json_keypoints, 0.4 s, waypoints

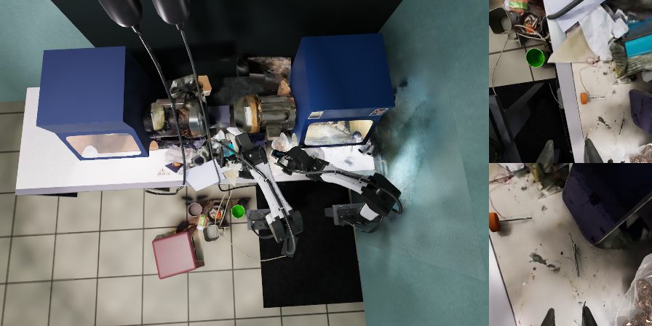R 276 167 60, 27 60 -75, 91 -42 -1, 18. L 224 328 186, -4 18 -98, 98 -17 -7, 21. Camera 74 336 1190, 18 -1 -98, -6 -100 0
{"right": {"points": [243.5, 94.5, 150.1, 259.1, 174.9, 60.3, 293.5, 159.0, 60.0]}, "left": {"points": [229.4, 306.0, 303.4, 244.5, 324.5, 184.0, 204.2, 331.5, 187.0]}}

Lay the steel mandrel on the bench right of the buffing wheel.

{"right": {"points": [244.6, 97.8, 152.3, 260.0, 179.7, 63.9, 294.4, 164.4, 63.7]}, "left": {"points": [229.1, 306.0, 303.5, 243.9, 324.7, 184.2, 204.4, 331.5, 187.1]}}
